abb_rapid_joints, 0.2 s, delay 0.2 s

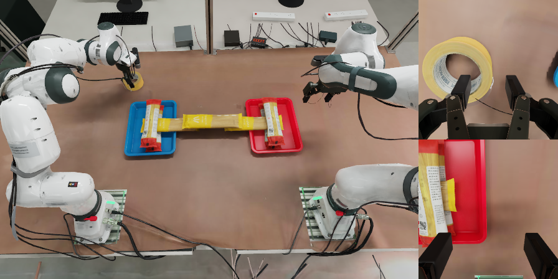R joints 2 -23 6 -147 2 124 7, 402 -465 245, 0 0 -100, 0 -100 0, 82. L joints 2 40 -8 -92 8 131 64, 693 457 73, 1 2 -100, -97 -25 -1, 50. Camera -184 5 1073, 44 1 -90, -2 -100 -2
T_ROB_R: MoveAbsJ [1.6,-22.8,6.3,-146.6,2.3,124.0,6.6], vmax, fine, tool0;
T_ROB_R: g_MoveTo 82.4;
T_ROB_L: MoveAbsJ [1.8,39.9,-8.4,-91.8,8.3,131.1,64.4], vmax, fine, tool0;
T_ROB_L: g_MoveTo 49.8;

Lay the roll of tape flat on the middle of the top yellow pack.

T_ROB_R: g_MoveTo 82.6;
T_ROB_L: MoveAbsJ [1.8,40.9,-8.4,-90.3,7.0,130.1,65.6], vmax, fine, tool0;
T_ROB_L: g_MoveTo 49.5;
